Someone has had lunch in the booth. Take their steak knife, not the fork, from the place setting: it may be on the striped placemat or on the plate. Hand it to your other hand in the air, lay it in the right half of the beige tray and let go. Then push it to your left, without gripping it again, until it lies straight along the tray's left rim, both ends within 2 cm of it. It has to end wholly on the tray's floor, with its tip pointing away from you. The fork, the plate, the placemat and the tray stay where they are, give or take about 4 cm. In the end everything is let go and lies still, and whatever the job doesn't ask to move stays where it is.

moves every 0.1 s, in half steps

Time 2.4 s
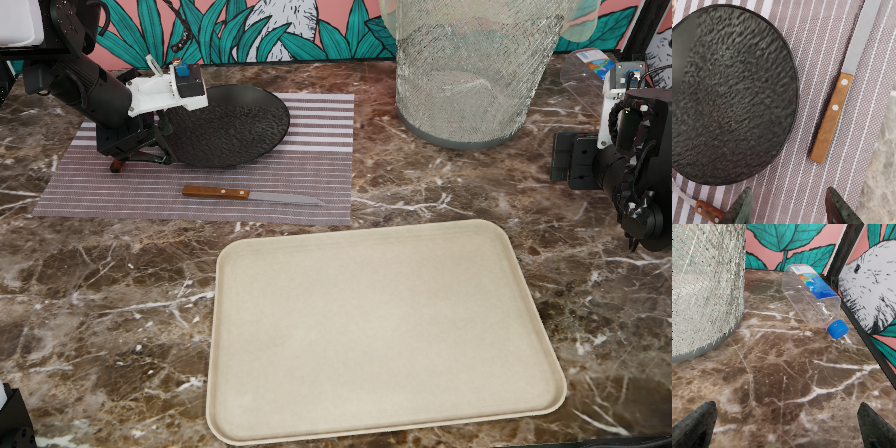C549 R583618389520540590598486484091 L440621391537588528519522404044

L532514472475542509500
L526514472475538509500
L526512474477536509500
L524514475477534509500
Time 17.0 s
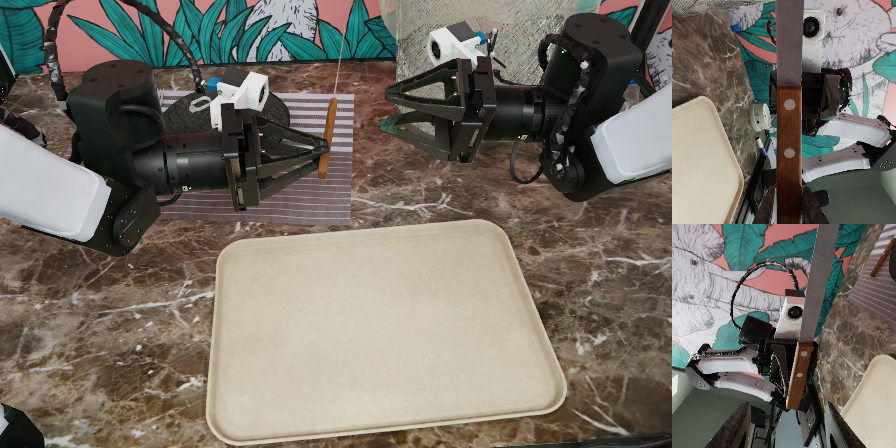C549 R507585363400496502497596526046 L493591354599504516507402479014

R490504499496498506500 L502478500507486488490
R494508500 L498484504509488491490
R496512500 L496486504510490493490
R496514500 L498488504510492495490
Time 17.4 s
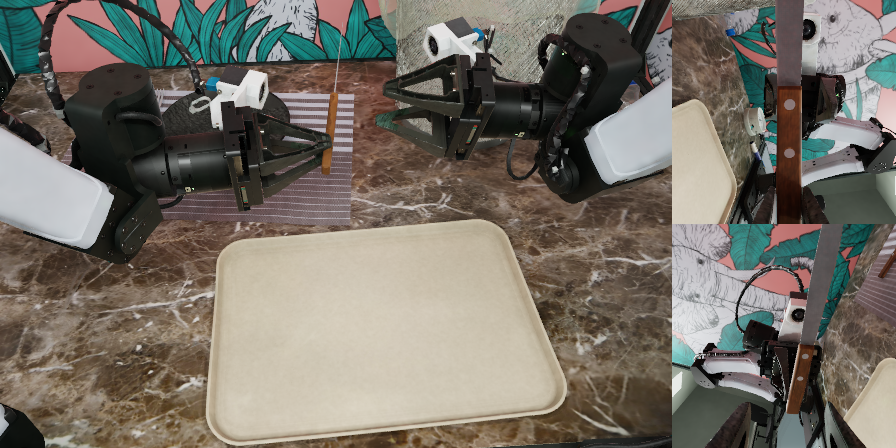C549 R506584363400494501495596527046 L494590354598501519505402479014

R496516502494500500500 L498492502508492496490
R498514502494500498500 L498494502508494496490
R500510502 L498494500508496498490
R500506500 L500492500506498498490
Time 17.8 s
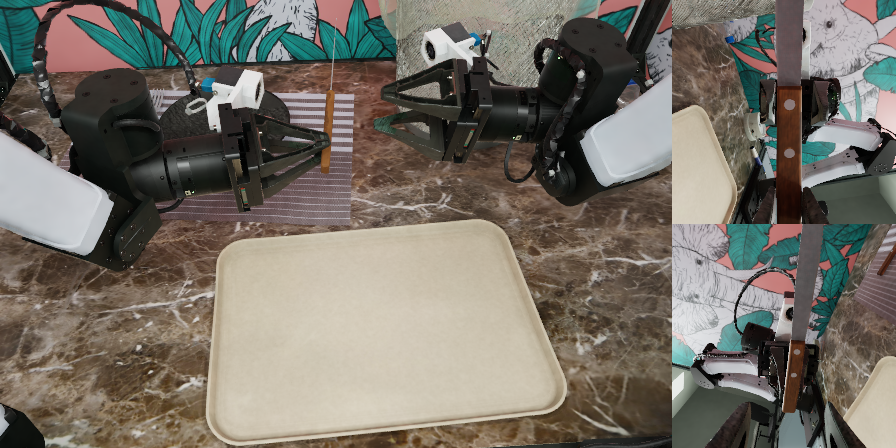C549 R506585363400494500495597526046 L493589354598499522504403477014

R500504500 L500496500
R500504500
hold
hold
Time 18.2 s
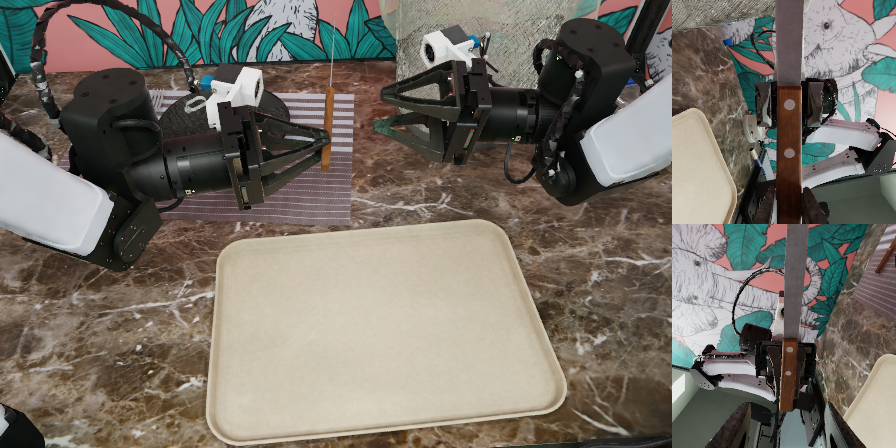C549 R506586363400495501495597524046 L493589354598499522504403476014

hold
hold
hold
hold
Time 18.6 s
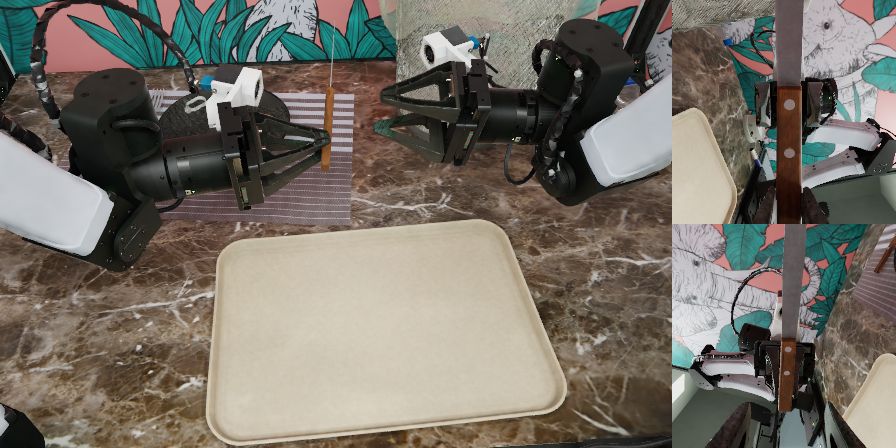C549 R506586363400495501496597524046 L493589354598499522504403476014

R480496503
R464496506502502500500
R455494509
R469496514
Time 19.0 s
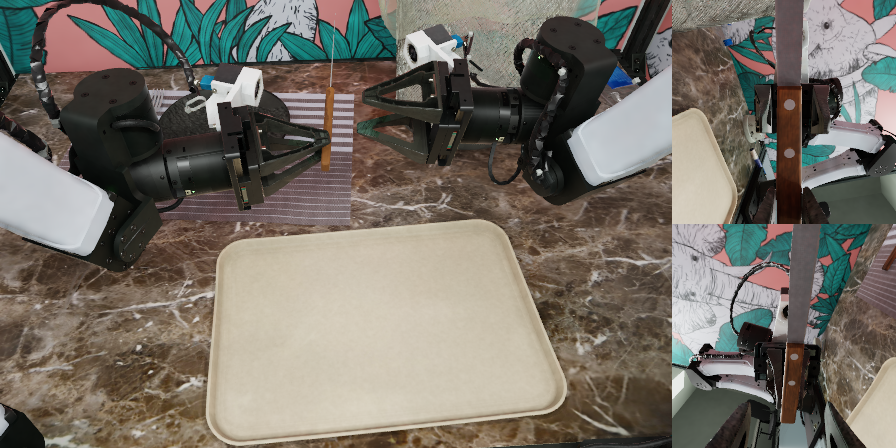C549 R501585362400495499495597525046 L493589354598499522504403476014

R477500519500508500500
R477506519498506500500
R475506516
R475504514
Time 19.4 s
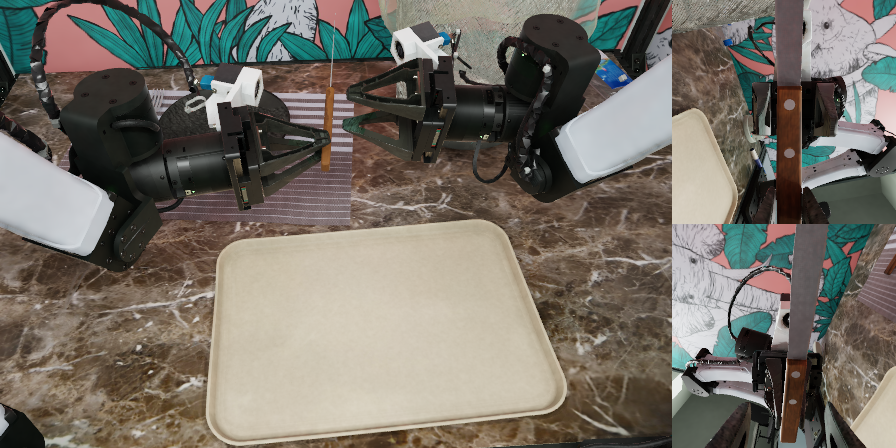C549 R497585363400495500495597525046 L493589354598499522504403476014

R479504515
R479502513
R479502513
R483504513
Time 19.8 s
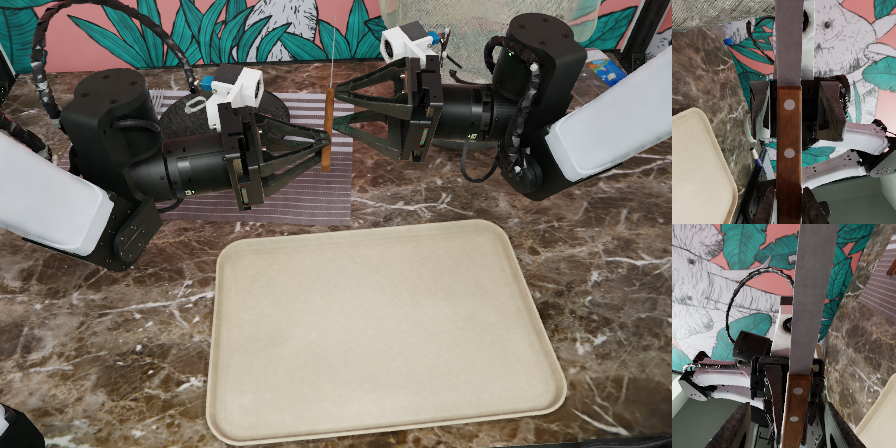C549 R494585363400495500495597525046 L493589354598499522504403476014

R489504513
R495504512
R497504512
R497504510
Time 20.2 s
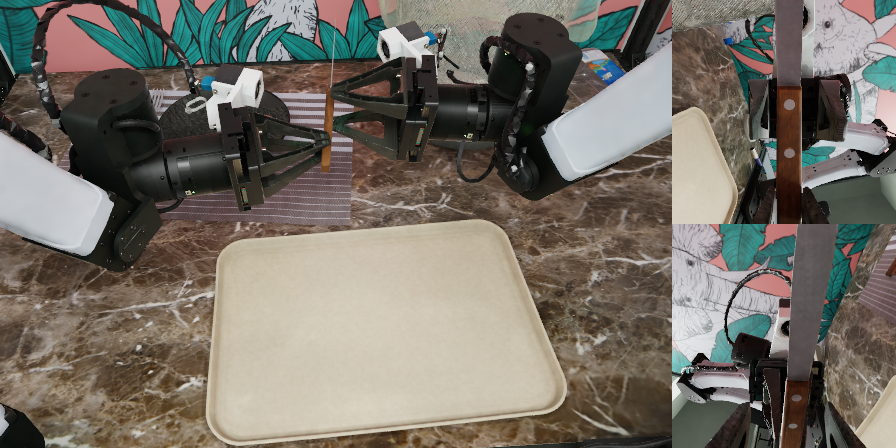C549 R493585364400495501496597525046 L493589354598499522504403476014

R497502510
R498502508
R500500506
hold
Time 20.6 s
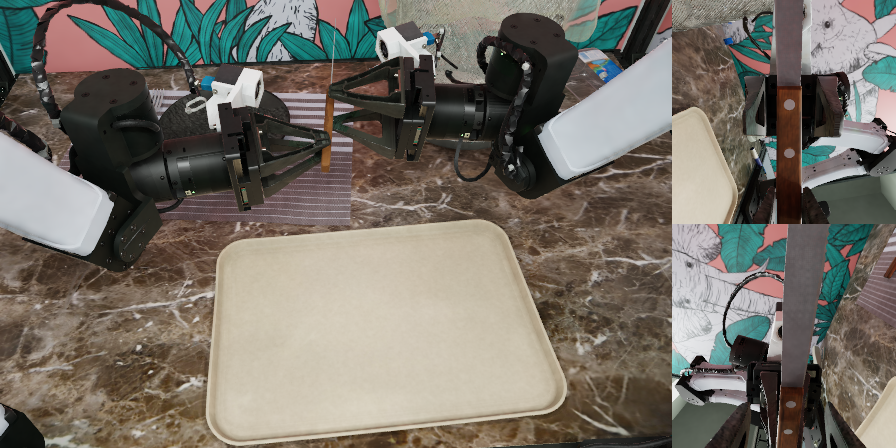C549 R493586364400495501496597525046 L493589354598499522504403476014

hold
hold
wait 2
R500498500500502500460
R500498498500502500460
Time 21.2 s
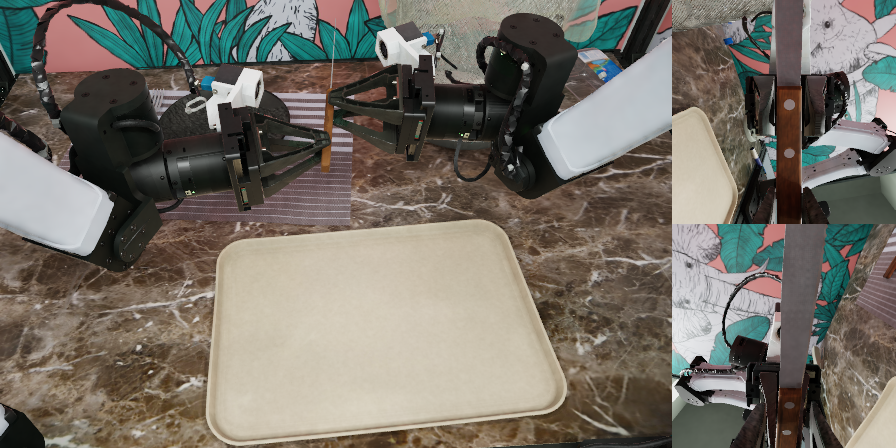C549 R493586365400496502496597525020 L493589354598499522504403476014

R500498498500502500474
R500498498502502500488
R500498498502502500488
R500498498502502500488
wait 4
L500500500500500500536
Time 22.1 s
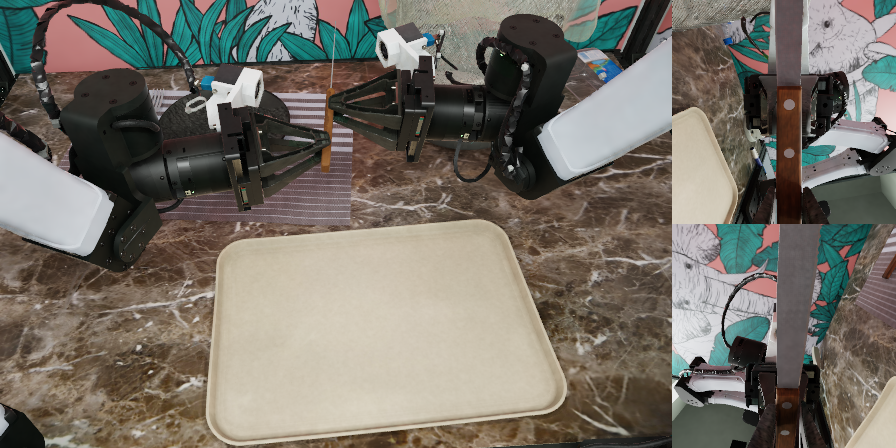C549 R493586365400496502496597525013 L493589354598499522504403476018

L500500502500498500536
L500498502500498500528
R502496496
R502496494
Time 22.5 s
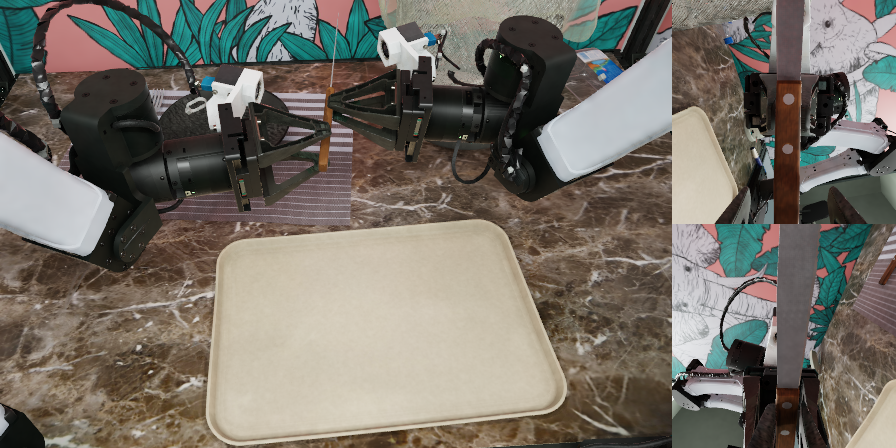C549 R493586365400496505497596526013 L493589354598499522504403476047

R502496494
R502498494498494500490
R509502489496496496490 L478500497
R517506481496496492490 L454500493
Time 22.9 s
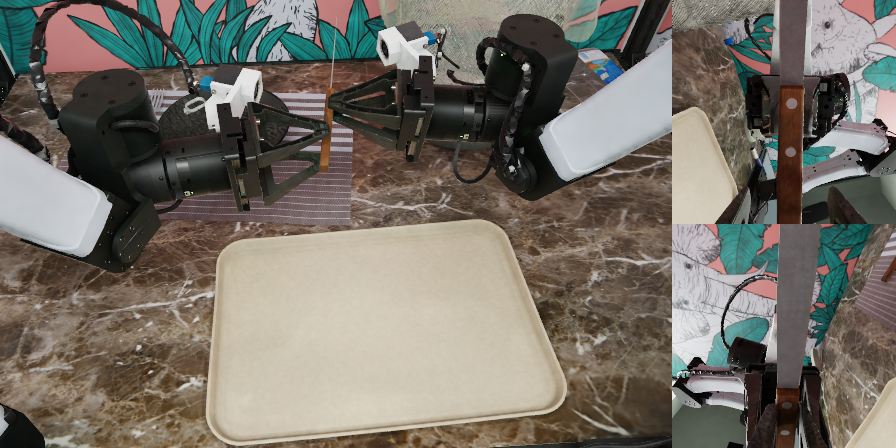C549 R493586364400496503497597526013 L492589354597499522505403476047

R524512473495498480490 L428502492498496504500
R528518472496500470490 L414498497496492506500
R528526476494502466490 L424500493496492508500
R526542474490502459490 L426508493491492511500
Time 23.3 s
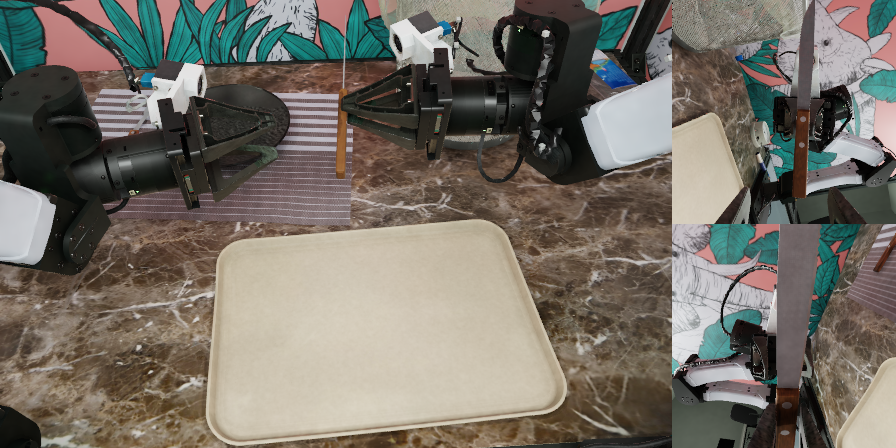C549 R497583359400506503507596528013 L479587355595501531508403476047

R526558476487504455490 L422518495487490513500
R523558479487506455490 L426522497485488513500
R521546477491506455490 L424524499483488513500
R522540475493504455490 L424526501481490515500
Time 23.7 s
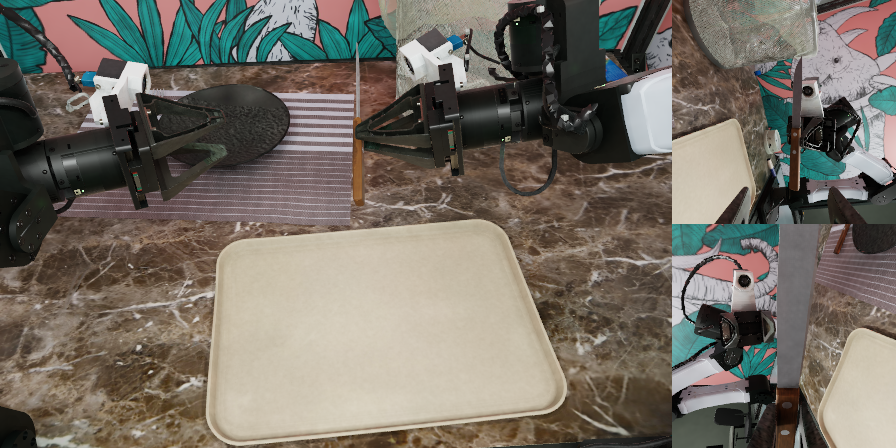C549 R501589355404526505527594523013 L466587356591508541517403481047

R520536475493502457490 L428522506481490513500
R518538471493502457490 L427510512485490511500
R520542467491502455490 L427506510487490511500
R518538469493502457490 L431506508487492509500
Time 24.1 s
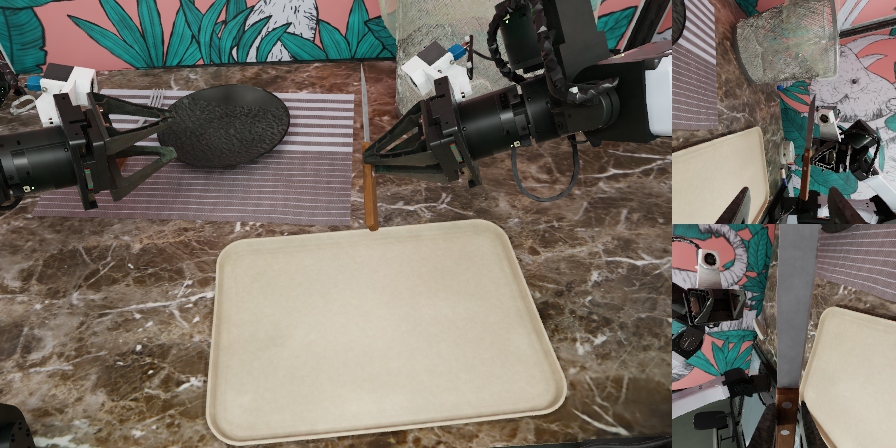C549 R503593350411545505545587520013 L452589359585518550526404491047

R520534469493502457490 L429502510489490509500
R520532469495504458490 L429502510487490509500
R520530471494504460490 L433502510488492507500
R520532467495504456490 L435506512488492507500
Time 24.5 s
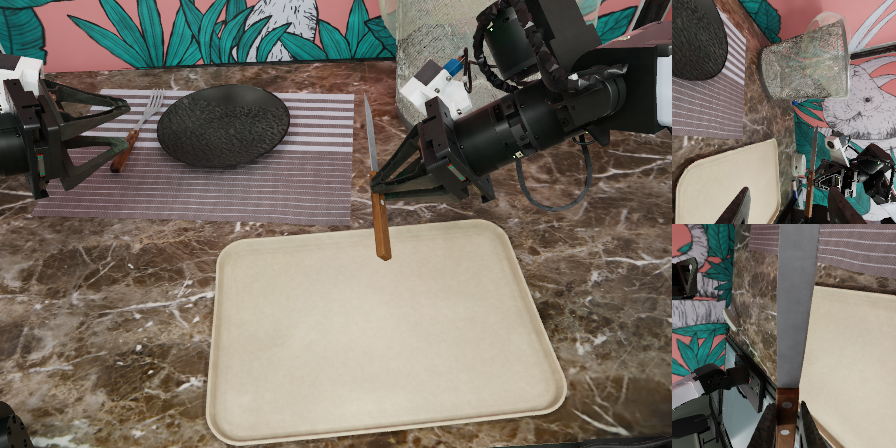C549 R506598345421561505561577518013 L440588362578525557533406496047

R522534467493504449490 L439508510488492505500
R524538461493506443490 L460508506490496503500
R526542462494506441490 L480506501492498500500
R531550460492508439490 L494504498494502498500
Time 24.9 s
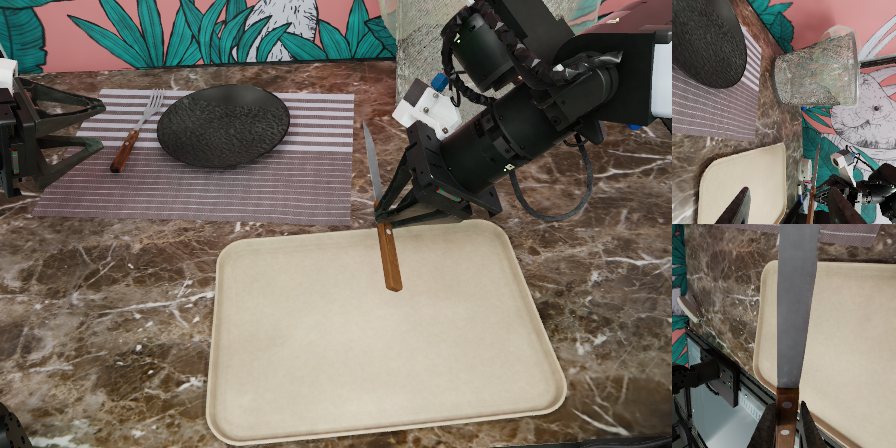C549 R507602338438578504577561519013 L434589363575530559536407501047

R532554462490512437490 L496500500
R532560466488514435490 L496498502
R532564466488514433490 L494496504
R529548480491514449490 L496496506
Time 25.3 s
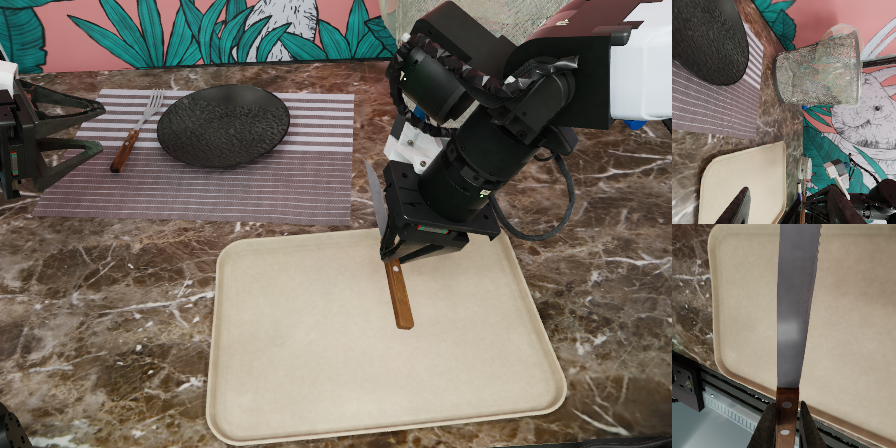C549 R509609331461592503591538517013 L434590363575530558536407502047

R529544484491514453490 L498496504
R527538486493512457490
R521538485493512457490 L502496500
R519532485494508466490 L502496500
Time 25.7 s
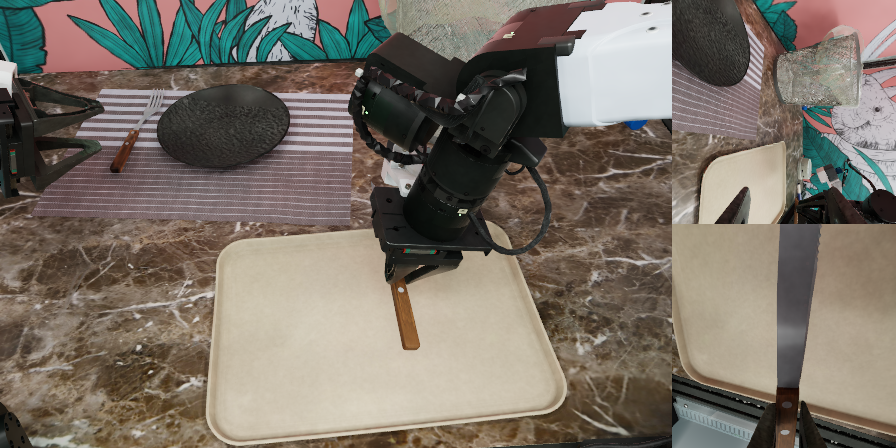C549 R511613328477597502596523514013 L433590363575531558536407503047

R521530491494510468490 L502496500
R520528495494510472490 L502496498
R516528495494508470490 L502496498
R517530491494506470490
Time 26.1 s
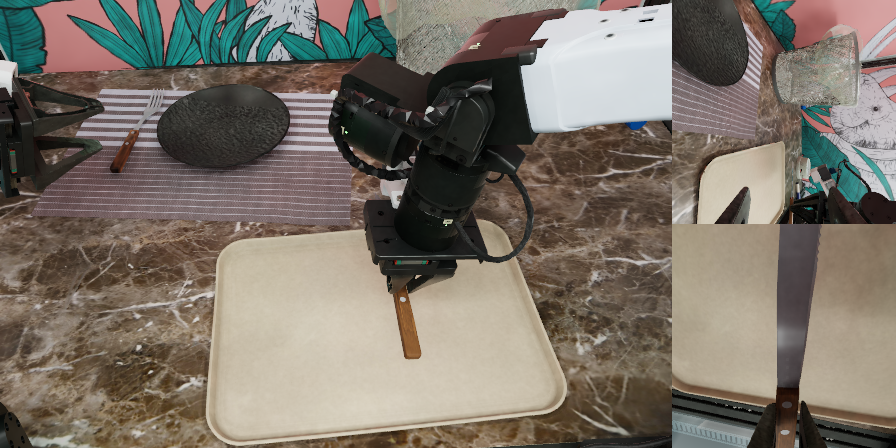C549 R511616328485599502598514512013 L433590363576530558535406503047

R517528491494506470490
R517528491494506470490
R518524493496506474490
R518518495495506480490
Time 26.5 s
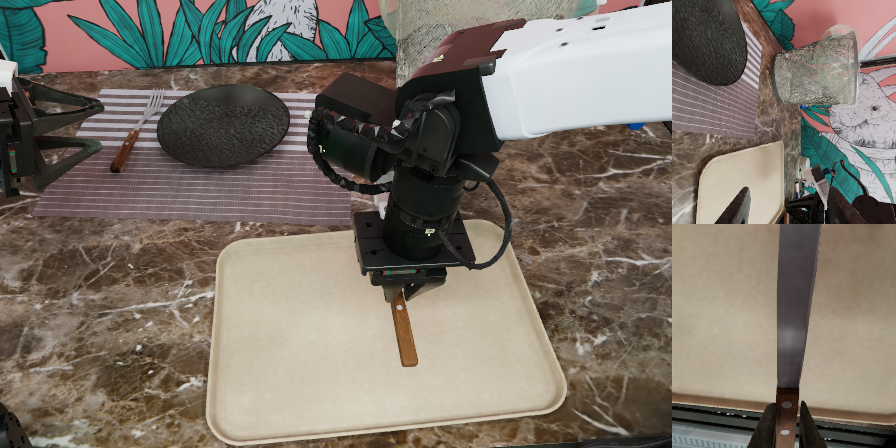C549 R511618327493600501599507511013 L434590363576530558535406502047

R518512495495506484490
R518512497495506486490
R516510497495506486490
R516510497495504486490
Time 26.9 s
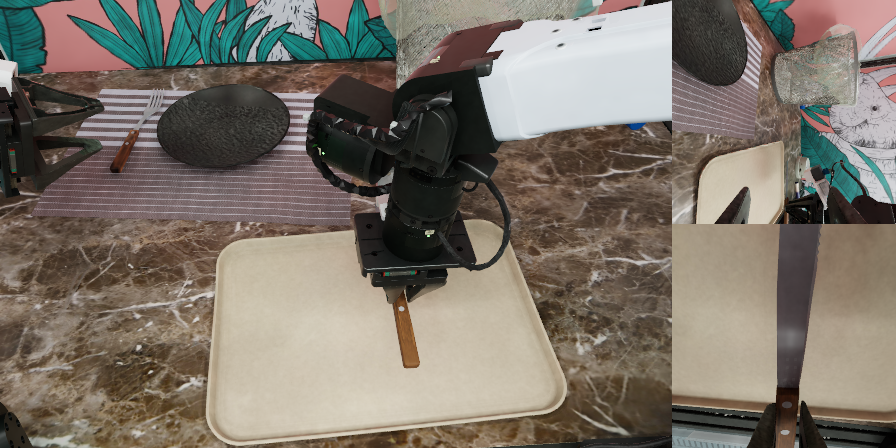C549 R512619327495600501599505510013 L433590363576530558535406502047

R514510497497504488490
R512508497499502490490
R508504498498502494490
R504502498
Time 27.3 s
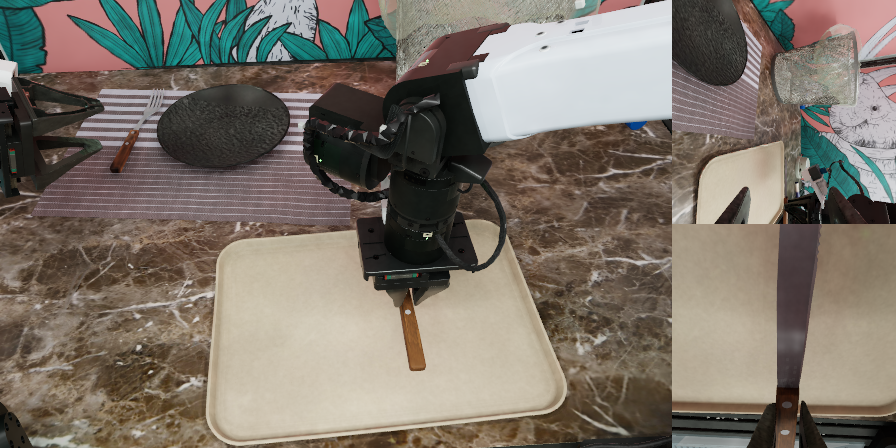C549 R513620327499600500600501509013 L433590363576530558535406502047

hold
hold
hold
R512526505
R522548507
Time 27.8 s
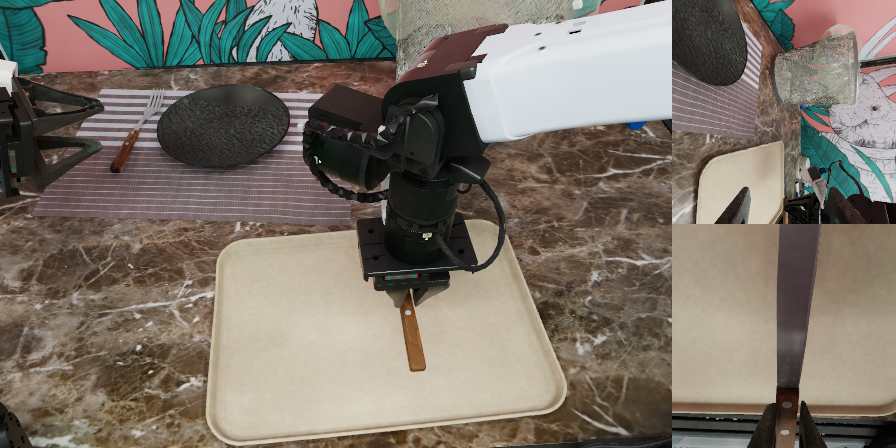C549 R514621327500600499600500508013 L433590363576530558535406502047

R530566508
R524550507
R507544508502496504490
R500540508502494506490
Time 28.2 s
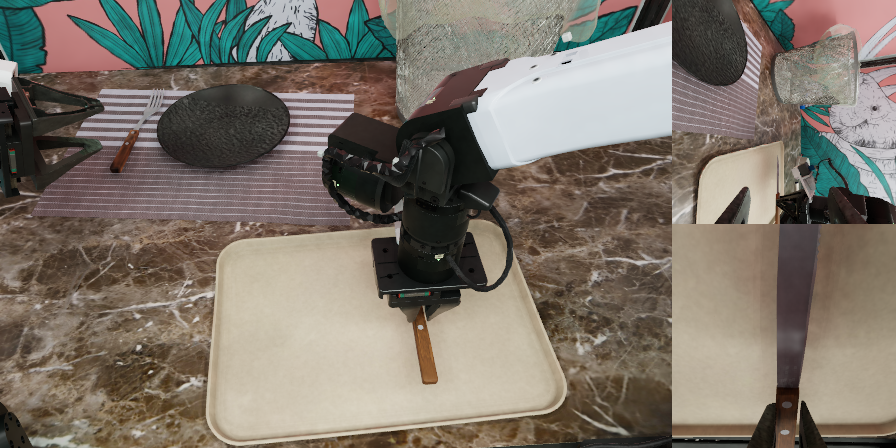C549 R517628327501600499600499507013 L433590363576530558535406502047

R504544506
R506542504
R504536504
R502530502
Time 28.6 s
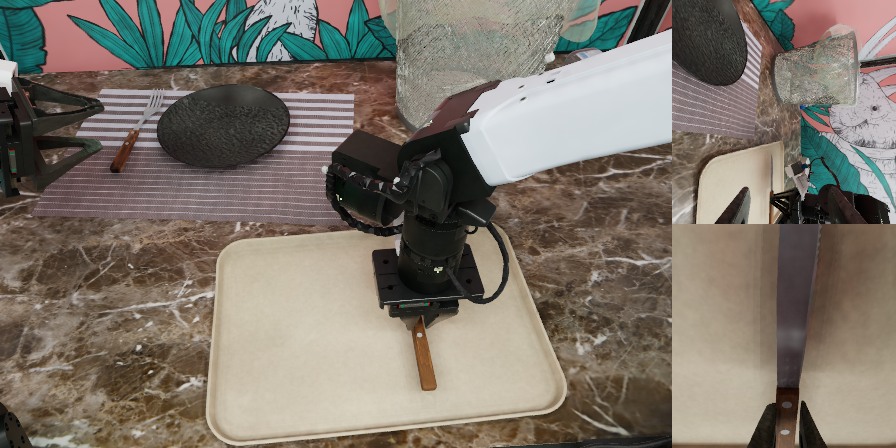C549 R518633328500600499600500508013 L433590363576530558535406502047

R504530500
R506528500
R508530500
R506524500
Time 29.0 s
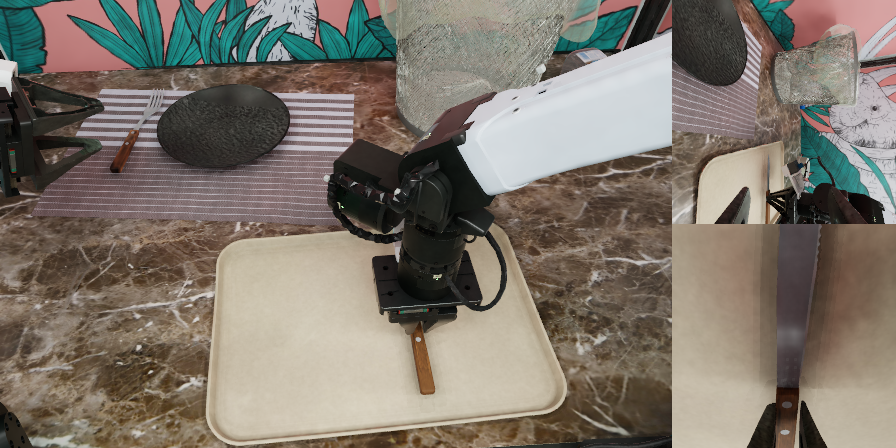C549 R518636328500600499600500508013 L434589363576530558535406502047

R506520500
R506514498
R506512498
R508512496
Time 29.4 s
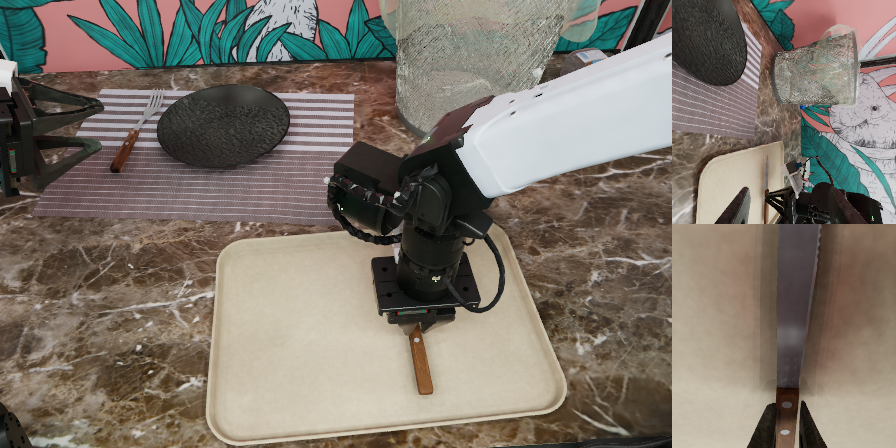C549 R518637328499600500600501508013 L434589363576530558535406502047

R508512496
R508510496
R502504496
hold
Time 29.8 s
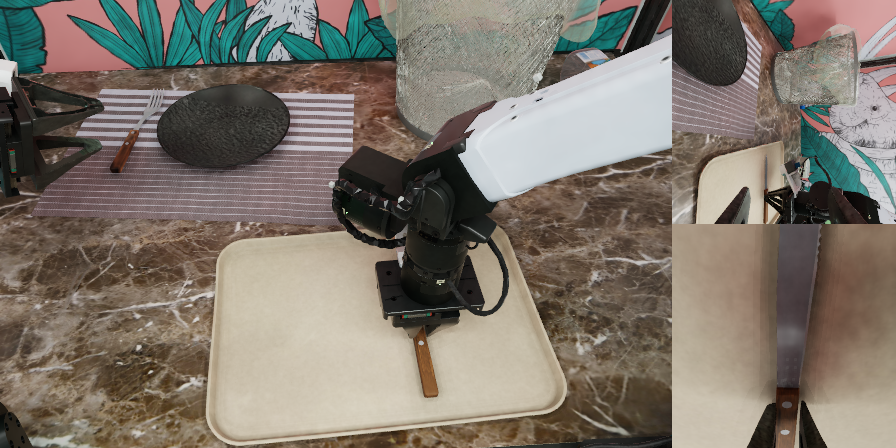C549 R519638328500600499600500509013 L434589363576530558535406502047

hold
hold
hold
hold
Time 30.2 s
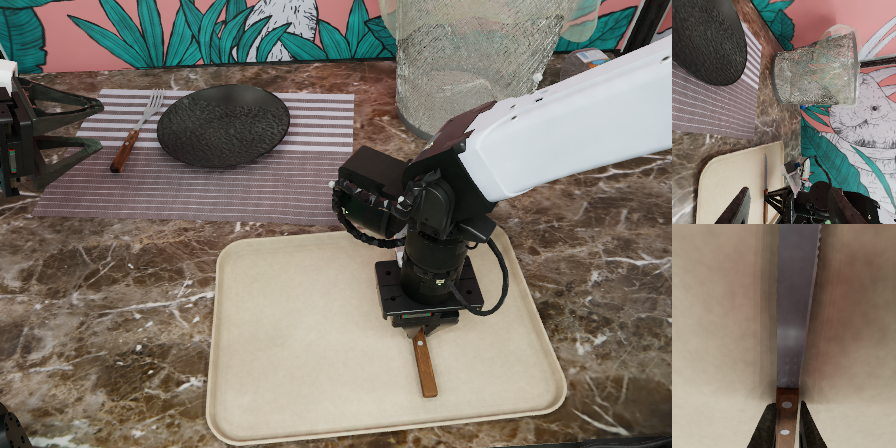C549 R519638328499600499600501510013 L434589363576530558535406502047

R500500498500500500518
R500500500500500498518
R500500500500500498515
hold
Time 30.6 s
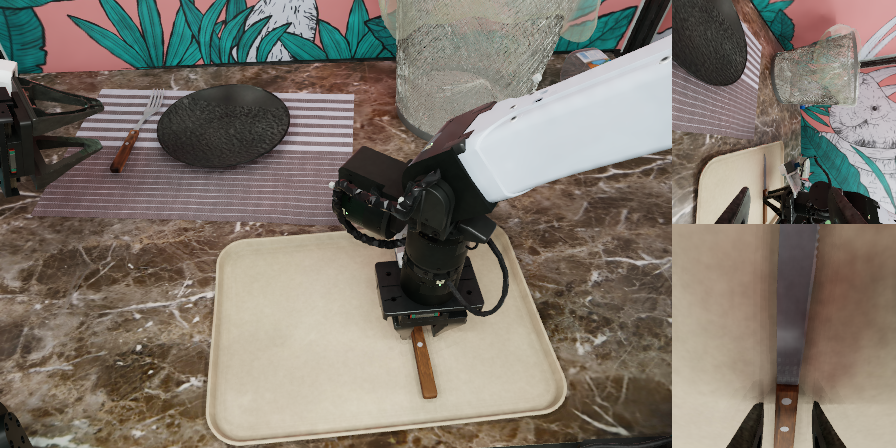C549 R519638328500600499600500510029 L434589363576530558535406502047

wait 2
R502484502
R502470502
R510460501
R518452499
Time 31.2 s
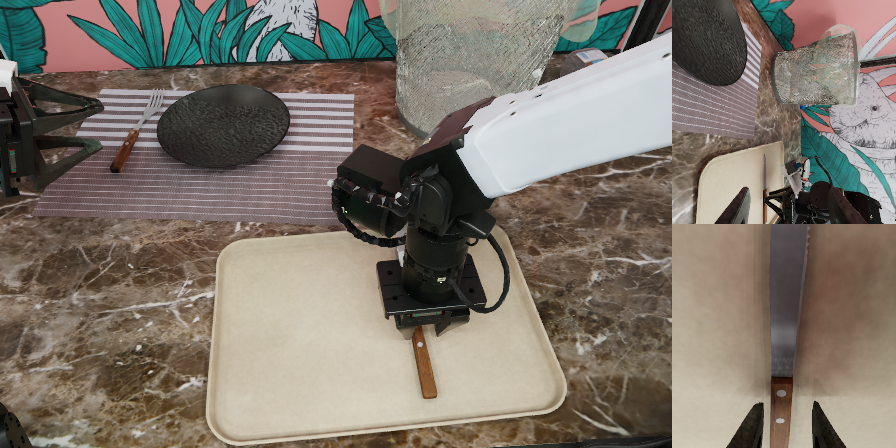C549 R520637327502600497600498510029 L434589363576530558535406502047

R534460496
R544470497
R542486495
R537502492
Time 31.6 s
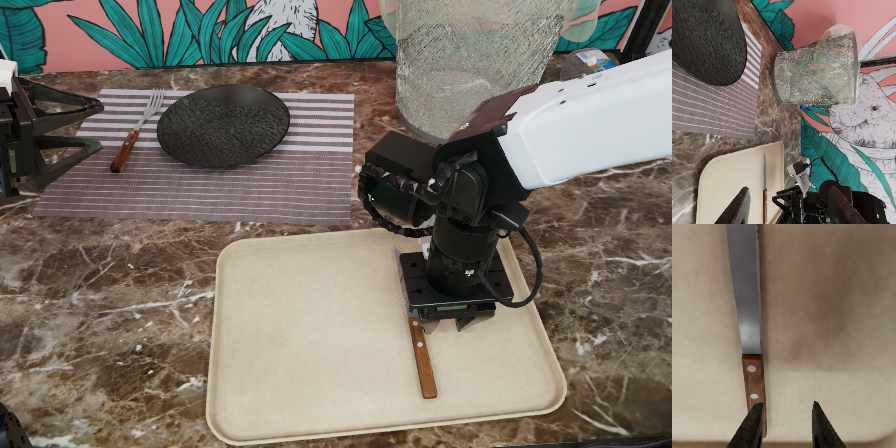C549 R525633326501600498600499509029 L434589363576530558535406502047

R522508495
R518510499
R510506505506500506500
R502504508506500506500
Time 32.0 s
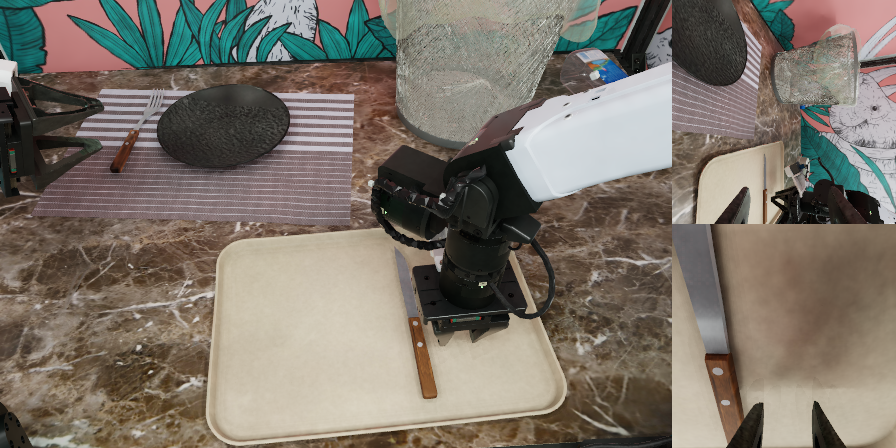C549 R529636325503600496600497509029 L434589363576530558535406502047

R495504510506500506500
R493508510506500506500
R496512508506500506500
R500510504
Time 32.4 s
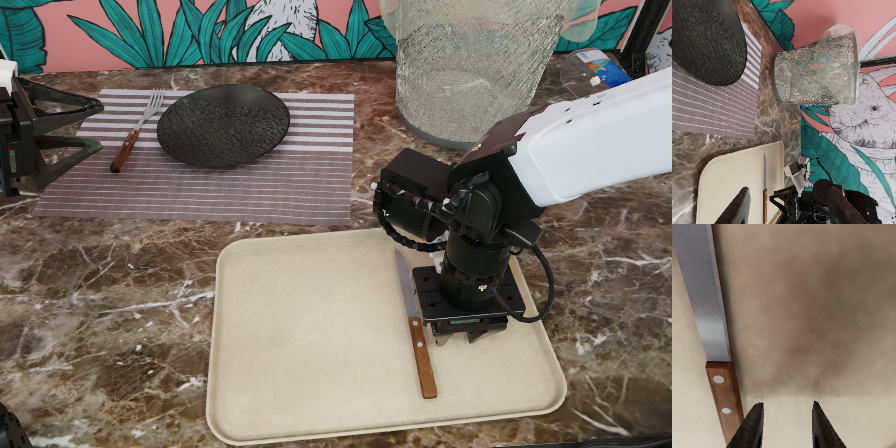C549 R529638325501600498600499509029 L434589363576530558535406502047

R500506506
R498502506
R498502506
R500500504
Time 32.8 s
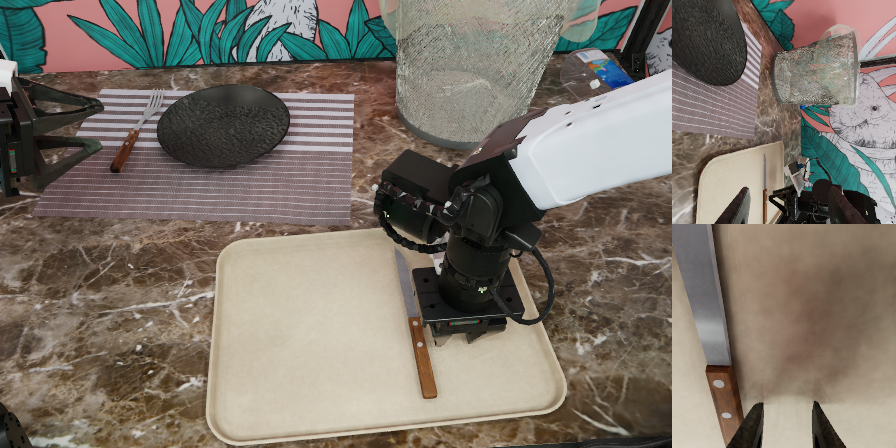C549 R528638326500600498600500509029 L434589363576530558535406502047

hold
hold
hold
hold
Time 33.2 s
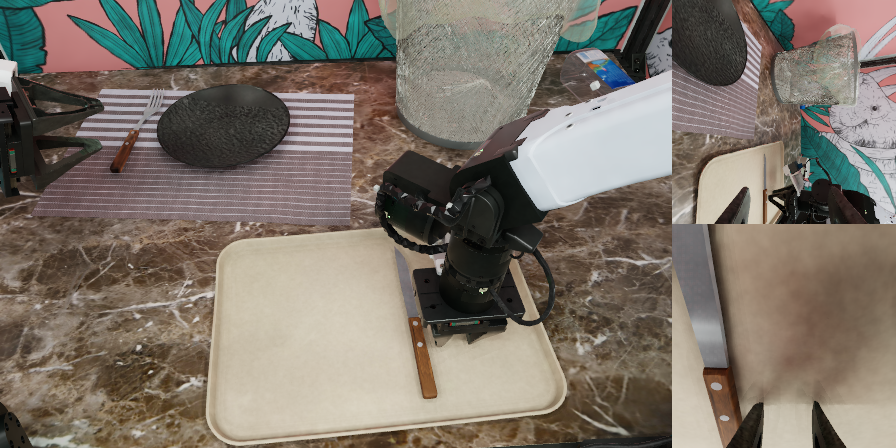C549 R528639326500600498600500509029 L434589363576530558535406502047

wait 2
R486498501
R470498500
R442496498
R416496497
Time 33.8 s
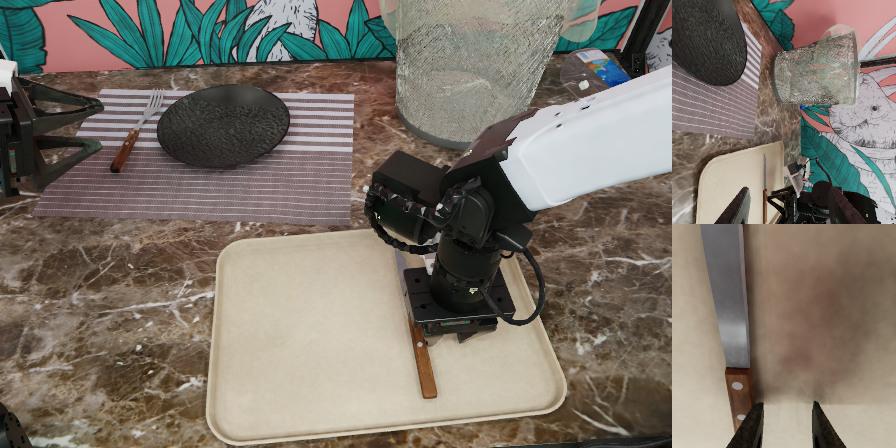C549 R524638326499600499599501510029 L433589363576530558535406502047

R428498496
R430500494
R428500492498506496500
R436502492498506496500
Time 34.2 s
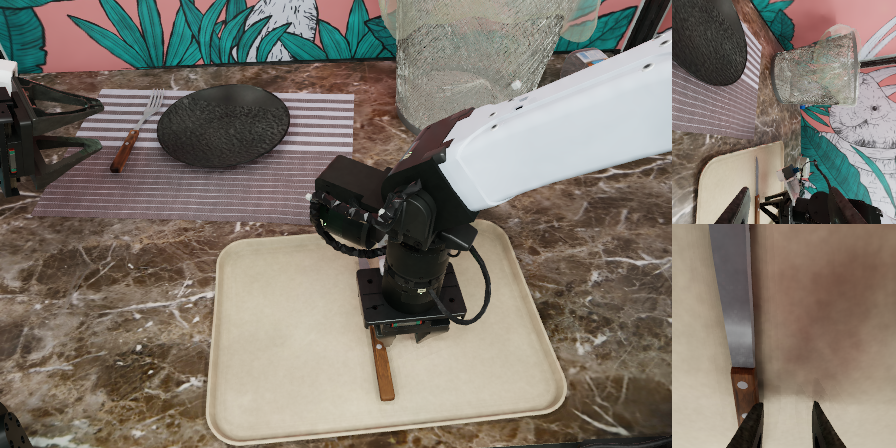C549 R512638325498600500599502511029 L433589363576530558535406502047

R431502490
R431502488498506496500
R440502490498506496500
R435502488498504496500
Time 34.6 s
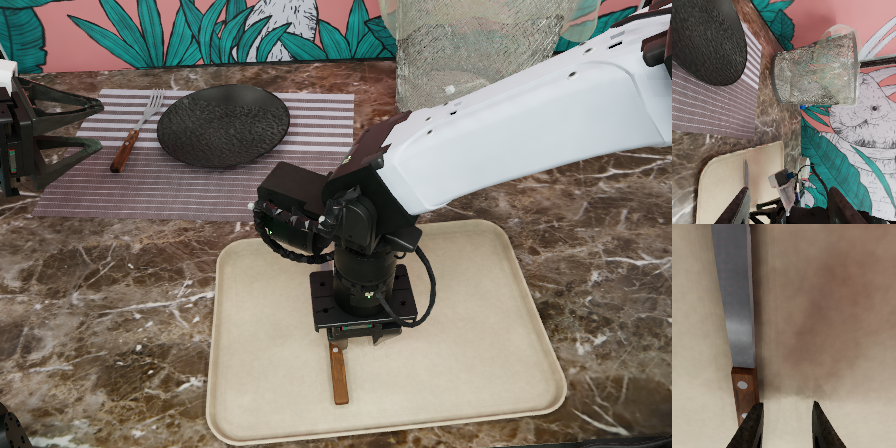C549 R501638324498600500599502511029 L434589363576530558535406502047

R433502486498506494500
R441504488498504494500
R435506486498504496500
R437506486498506494500
